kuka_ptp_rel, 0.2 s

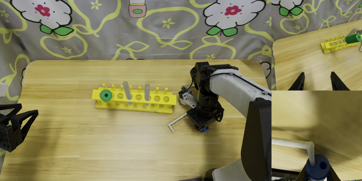R joints -4 99 54 -64 7 -26, 196 -264 26, -34 -8 -94, 38 -93 -5, 32. L joints 29 60 61 -62 45 44, 257 234 250, 65 -45 -61, -50 -86 10, 49. Camera 76 -9 712, 39 -6 -92, -15 -99 0

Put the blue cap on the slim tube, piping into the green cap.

R: PTP_REL {A1 -3.37, A2 -4.53, A3 -0.66, A4 0.41, A5 -0.98, A6 -4.20}
R: GRIP(0.0)
L: PTP_REL {A1 -3.28, A2 -2.05, A3 -7.12, A4 9.13, A5 2.54, A6 1.34}
L: GRIP(49.8)
